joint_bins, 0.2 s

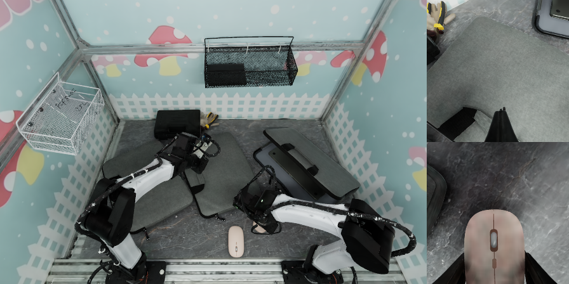R joints 55 84 47 -54 19 94, 173 -159 43, 25 -22 -94, -64 -77 1, 58. L joints -28 97 66 -16 9 10, 395 75 120, 52 -44 -73, -64 -77 0, 0. Camera -124 36 886, 63 0 -78, 0 -100 0

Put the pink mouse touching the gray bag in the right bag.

127 123 142 115 127 127 145 128 128 128 128 128 128 0
